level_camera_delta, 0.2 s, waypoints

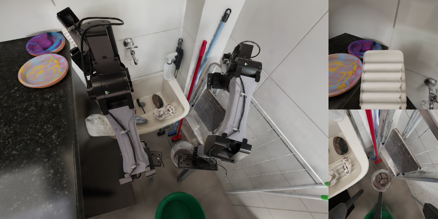R 264 530 447, 4 87 48, 100 0 -8, 92. L -234 294 390, -66 18 73, 71 -15 68, 39. Camera 1055, 2 86 51, 100 -2 0

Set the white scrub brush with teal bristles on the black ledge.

R500500500 L451490448490470495493
